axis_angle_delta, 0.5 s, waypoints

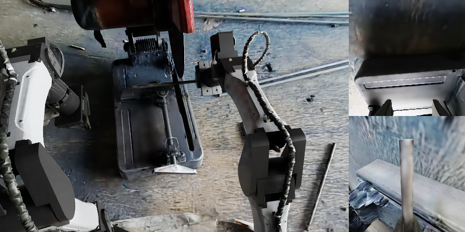R 514 117 114, 36 48 -80, -71 -41 -57, 10. L 230 342 177, 16 -11 -98, 86 50 8, 40. Camera -3 3 742, 49 19 -85, 36 -93 0

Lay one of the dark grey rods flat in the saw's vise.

right position: -0.7 -0.5 1.4; rotation: -0.71 -0.44 -0.55 3.8; gripper: 0.0
left position: 0.4 0.4 0.1; rotation: -0.89 -0.46 -0.03 5.9; gripper: 4.0
